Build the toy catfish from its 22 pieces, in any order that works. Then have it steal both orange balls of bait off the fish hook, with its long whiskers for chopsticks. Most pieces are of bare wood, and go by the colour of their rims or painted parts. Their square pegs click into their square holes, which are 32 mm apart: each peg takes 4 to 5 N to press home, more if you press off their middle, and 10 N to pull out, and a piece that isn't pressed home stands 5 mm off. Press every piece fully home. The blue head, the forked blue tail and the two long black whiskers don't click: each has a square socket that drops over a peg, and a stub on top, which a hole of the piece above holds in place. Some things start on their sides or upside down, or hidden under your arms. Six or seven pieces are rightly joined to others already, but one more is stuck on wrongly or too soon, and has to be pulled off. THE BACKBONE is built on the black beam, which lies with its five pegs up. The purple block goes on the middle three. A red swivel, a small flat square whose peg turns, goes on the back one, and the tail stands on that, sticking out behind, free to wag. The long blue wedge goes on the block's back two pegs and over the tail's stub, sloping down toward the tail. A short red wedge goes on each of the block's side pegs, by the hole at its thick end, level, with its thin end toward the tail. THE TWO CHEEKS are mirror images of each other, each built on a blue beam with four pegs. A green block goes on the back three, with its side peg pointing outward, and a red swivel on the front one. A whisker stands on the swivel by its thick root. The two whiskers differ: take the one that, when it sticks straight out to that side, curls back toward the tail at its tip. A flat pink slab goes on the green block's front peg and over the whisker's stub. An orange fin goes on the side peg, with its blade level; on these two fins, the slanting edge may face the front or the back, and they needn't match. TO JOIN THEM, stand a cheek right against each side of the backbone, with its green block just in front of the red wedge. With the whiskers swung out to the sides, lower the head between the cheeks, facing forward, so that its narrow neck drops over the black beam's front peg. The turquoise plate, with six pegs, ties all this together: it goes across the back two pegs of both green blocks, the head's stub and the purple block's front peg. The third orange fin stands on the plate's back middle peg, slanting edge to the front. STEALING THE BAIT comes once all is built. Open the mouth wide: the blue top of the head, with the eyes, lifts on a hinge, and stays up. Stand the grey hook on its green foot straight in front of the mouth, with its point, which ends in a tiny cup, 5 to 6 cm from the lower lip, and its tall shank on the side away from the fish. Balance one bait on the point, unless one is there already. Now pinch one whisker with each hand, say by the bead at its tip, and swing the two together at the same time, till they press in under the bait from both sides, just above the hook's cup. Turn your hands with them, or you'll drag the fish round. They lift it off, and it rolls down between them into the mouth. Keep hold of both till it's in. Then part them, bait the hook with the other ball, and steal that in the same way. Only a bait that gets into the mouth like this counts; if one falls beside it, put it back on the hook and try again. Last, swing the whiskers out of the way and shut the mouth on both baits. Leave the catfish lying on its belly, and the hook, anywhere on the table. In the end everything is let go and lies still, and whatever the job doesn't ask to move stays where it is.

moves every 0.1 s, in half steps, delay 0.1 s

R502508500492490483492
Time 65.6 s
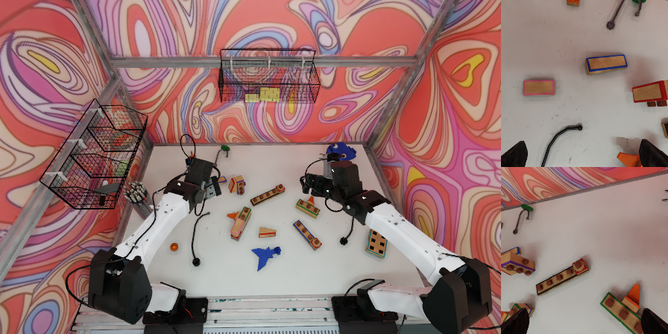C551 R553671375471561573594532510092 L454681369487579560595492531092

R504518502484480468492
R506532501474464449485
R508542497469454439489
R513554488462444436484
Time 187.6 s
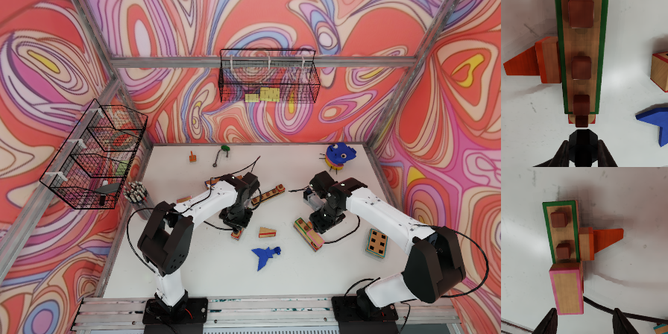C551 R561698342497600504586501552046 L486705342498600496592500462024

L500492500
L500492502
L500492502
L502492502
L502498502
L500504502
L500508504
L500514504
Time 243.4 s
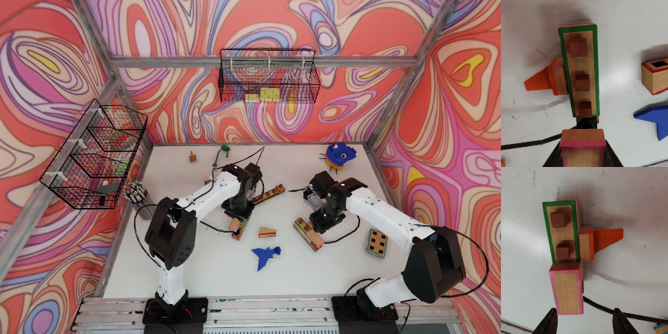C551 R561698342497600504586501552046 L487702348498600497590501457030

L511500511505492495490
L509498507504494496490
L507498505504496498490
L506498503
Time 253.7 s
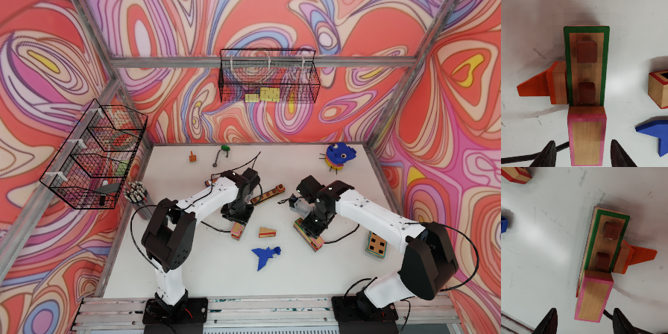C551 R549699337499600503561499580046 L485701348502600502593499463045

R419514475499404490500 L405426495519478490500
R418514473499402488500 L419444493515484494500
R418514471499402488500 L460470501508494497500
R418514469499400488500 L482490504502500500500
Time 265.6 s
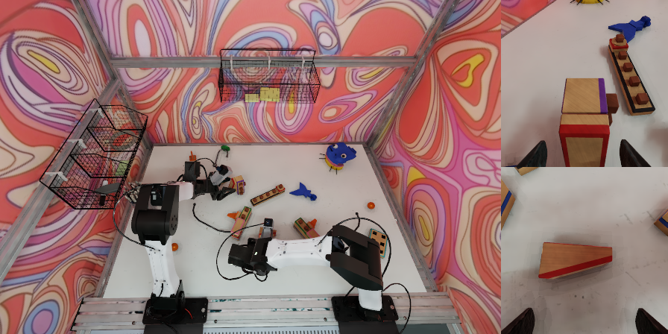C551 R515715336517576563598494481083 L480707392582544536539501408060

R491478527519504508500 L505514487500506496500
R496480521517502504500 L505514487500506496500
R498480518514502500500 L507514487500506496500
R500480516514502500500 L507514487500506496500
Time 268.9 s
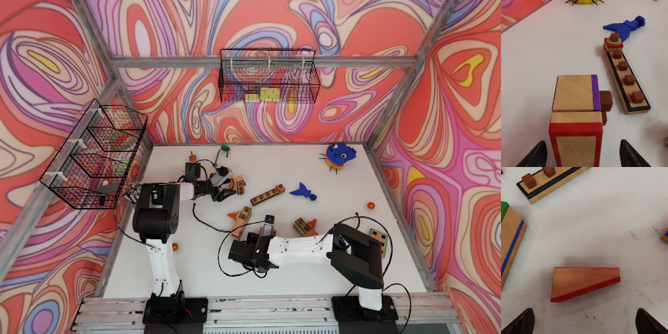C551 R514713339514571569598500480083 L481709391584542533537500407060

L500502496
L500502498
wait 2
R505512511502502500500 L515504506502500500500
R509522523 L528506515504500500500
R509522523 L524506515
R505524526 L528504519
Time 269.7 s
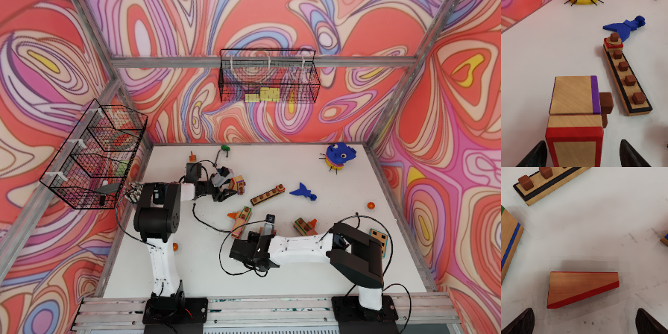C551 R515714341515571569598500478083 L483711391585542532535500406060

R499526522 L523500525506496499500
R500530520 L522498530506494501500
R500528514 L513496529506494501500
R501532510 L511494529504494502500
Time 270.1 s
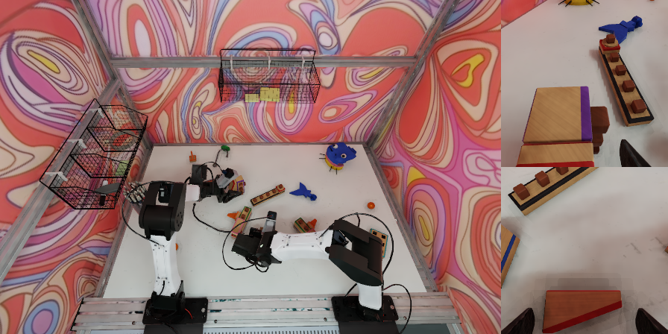C551 R516715345514570570598502478083 L487712392586541531534500406060

R501534508 L509494529504492502500
R503536508 L509496527504492504500
R503532506 L506500517502494504500
R500528502 L502502514500494504500
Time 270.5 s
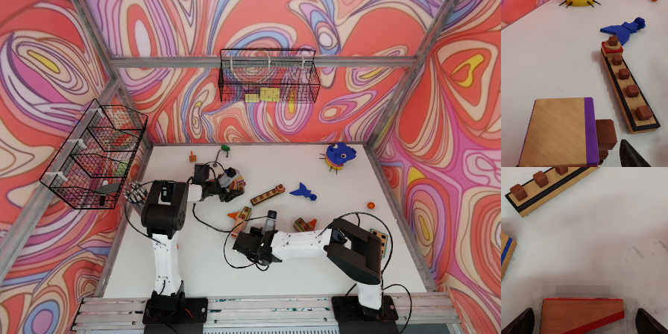C551 R516716346514570570598502479083 L489713393586541532535500406060

R500524500 L497504512500494504500
R502524500 L497504512500494502500
R502526500 L497502512500494502500
R502526500 L497500512500494502500
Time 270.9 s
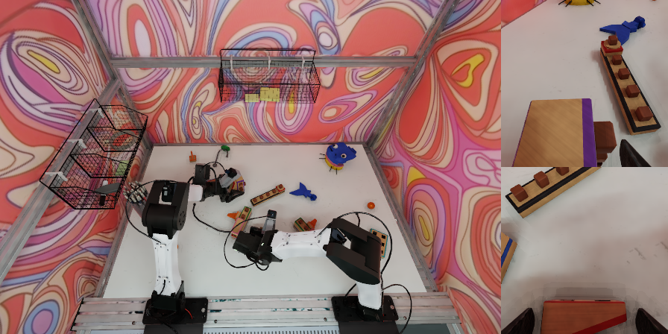C551 R516716346514570570598502479083 L489713393586541532535500406060

R502526498 L497500510500494504500
R502524498497500494500 L497500510500494504500
R504524498497500494500 L497500510500494504500
R504524498497500494500 L497500510500494504500
R502524498 L497500510500494502500
R504524498497500494500 L497500510500494502500
R502524498497500494500 L497498510
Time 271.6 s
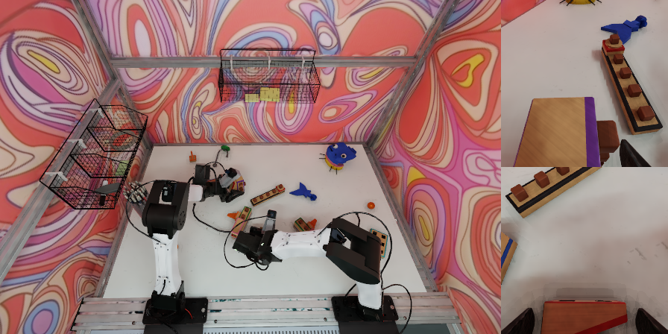C551 R516716346514570570598502479083 L489713393585541532536500407060

R502524498 L499498508
R502524498 L499498508
R502524498 L499498508
R502524498 L499498508
R502518498 L499498508
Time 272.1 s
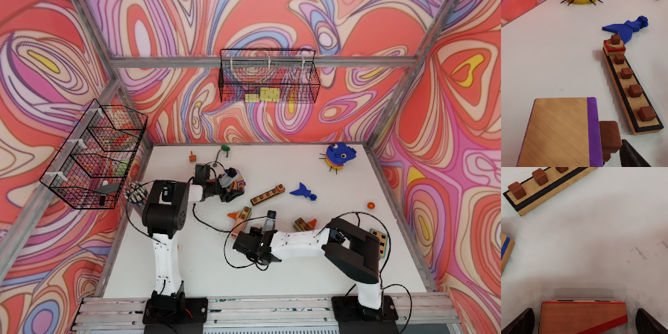C551 R516718346515570570598500479083 L489713393585541532536499407060

R498508500 L499498508
L499498506
L499498506
L500498504
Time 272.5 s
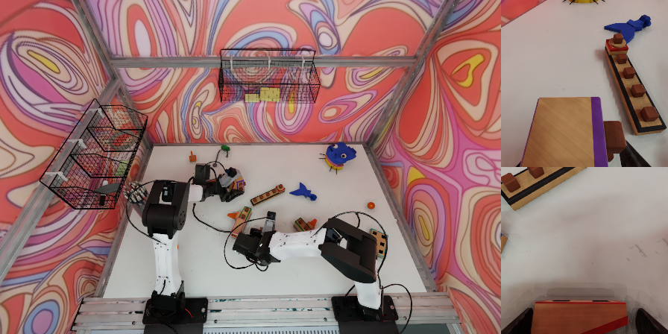C551 R516719346516570569598499479083 L488714394584542534537500407060

L500498504
hold
hold
hold
hold
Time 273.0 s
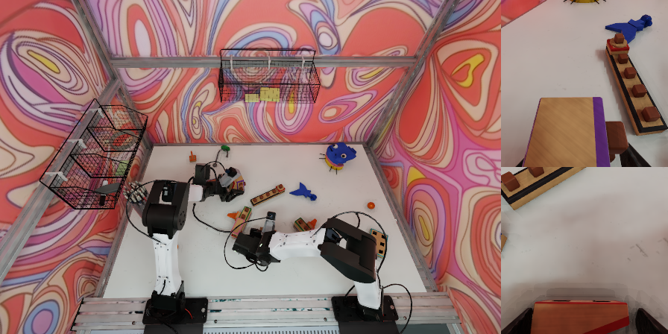C551 R516720346516570569598499479083 L488714394584542534537500407060

hold
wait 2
R498498500500500502460 L500498502502500500460
R498500500498500502460 L500498500502500500460
R500500500498500502460 L500500500500500500460
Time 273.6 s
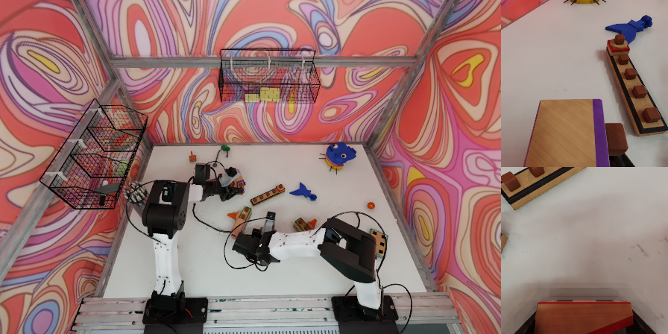C551 R516720346516570569598499479063 L488713394584542534537500407042

R500500500498500500460 L500500500500500500460
R500500500498500500460 L500500500500500500460
R500500500498500500460 L500500500500500500460
R494464501500500504490
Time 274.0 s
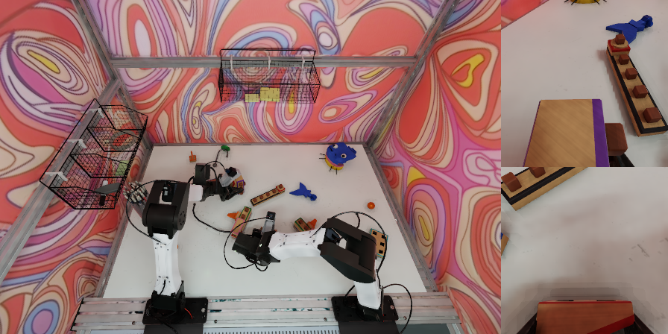C551 R516719346515570569598499479063 L488713394584542534537500407042

R488430503501500508490
R495408509488482503490
R506394513474464499490
R520410514463438492490
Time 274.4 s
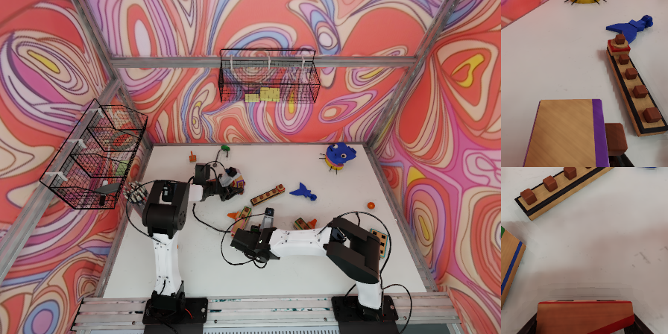C551 R515708349509574567599500486063 L488713394584542534537500407042

R521434512458418487490
R516456502466398488490
R508466497473386491490
R496462496490380497490
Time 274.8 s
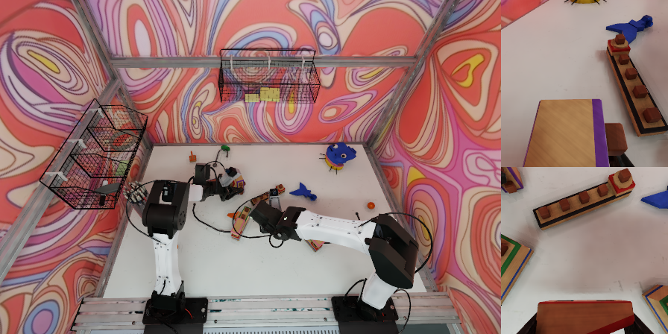C551 R522700353491584553597494525063 L488713394584542534537500407042

R482450502503378506490
R476444501521378512490
R474440503532380514490
R474438503546384515490
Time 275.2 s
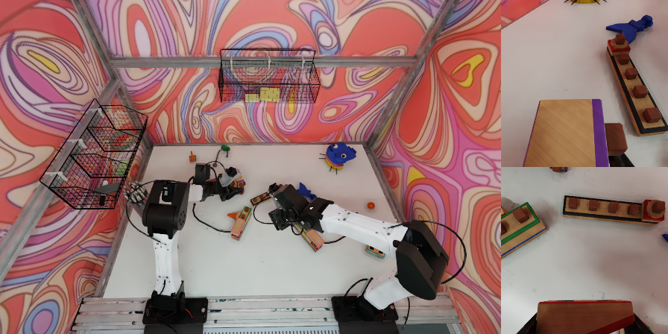C551 R525696355469583546576493564063 L488713394584542534537500407042

R471432507556388518490
R470430505568392516490 L500460504504500500490
R471426507577396517490 L501422510508500499490
R470422505584400514490 L514402478502498498490
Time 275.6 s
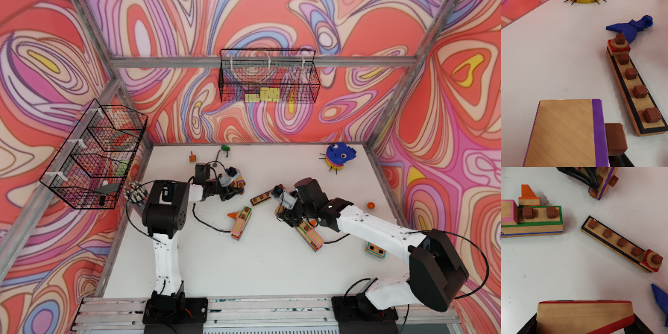C551 R527692358446572544541477588063 L488713395584542534538499407042

R470418505590404514490 L528384444495498495490
R472420503594410513490 L550380397487496489490
R476426501596414511490 L565398366478496484490
R478432499598418511490 L571418351468494482490
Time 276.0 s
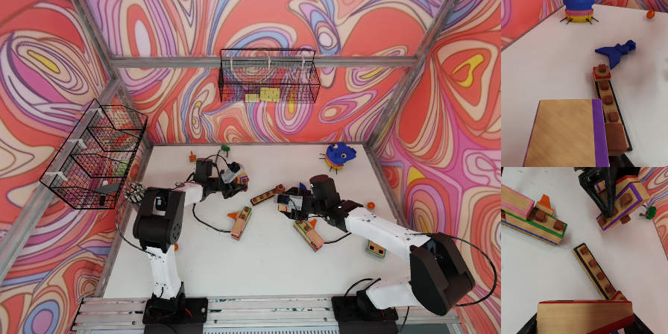C551 R527687362429556543508445583063 L496696383585541533538496407042

R480434498600422508490 L572422355465492480490
R477442495599426506490 L565424368467492480490
R479448490597432505490 L560428376471494477490
R469468477575446505490 L538468415476494483490
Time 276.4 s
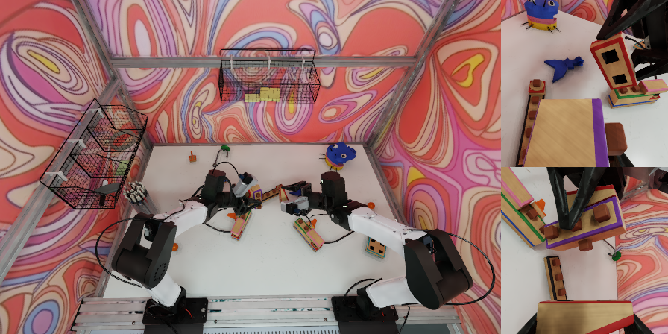C551 R527682366417538540486416552063 L509686358589538525535477409042

R460488468553460508490 L520508449480492488490
R464492468533472508490 L504520483487492493490
R472488471521480508490 L496514500494492497490
R479478476515482508490 L497500506500494498490
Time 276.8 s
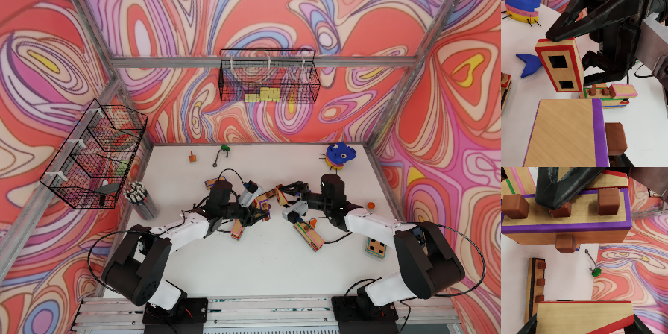C551 R525683365413532537481408534063 L513688352590538523536467413042

R483478476511484509490 L496496504
R483482474509484509490 L496494502
R485484476507486507490 L496494500
R485486474505486507490 L498494500
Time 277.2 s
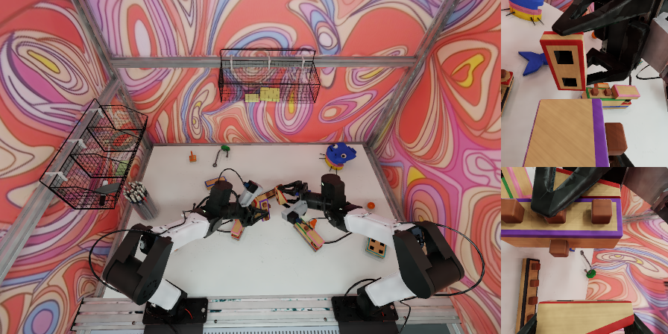C551 R524682365412530537482407531063 L512688352589538524537466414042

R485488474505486507490 L498494500
R485488474505486505490 L498494500
R485490474503486506490 L498494500
R485490474503486506490 L498494500
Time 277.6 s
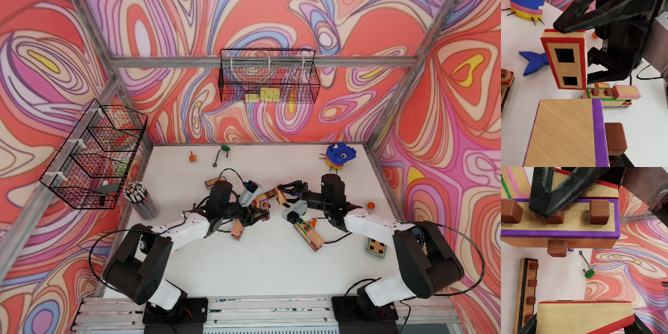C551 R524682366412530538482407531063 L512688352589538524537466414042

R485490474503486506490 L498494498
R485490474503486506490 L498496498
R485490474503486506490 L498496498
R485490474503486506490 L498496498
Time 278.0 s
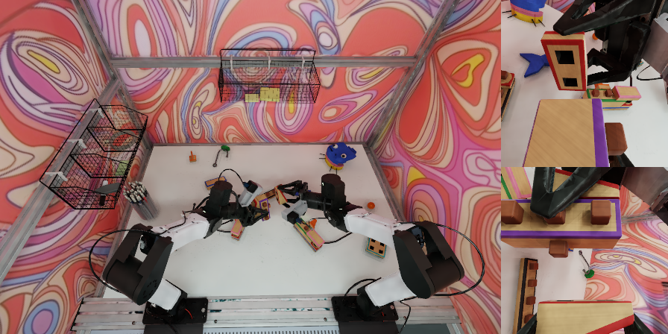C551 R524682366412530538482407531063 L512688352590537524537467413042

R485490474503486506490 L498496498
R487490475503488506490 L498496498
R492490483503492506490 L498496498
R497490490502496504490 L498496498
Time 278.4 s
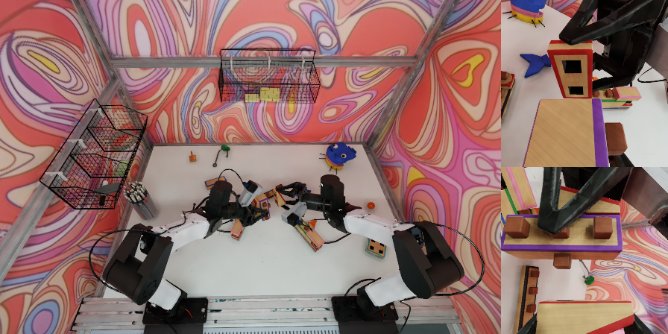C551 R523682363410528533481406530063 L512688352590537525537467413042

R500490496 L498496498
R500490496 L498496498
R500490498 L498494498
R500492498 L498494500
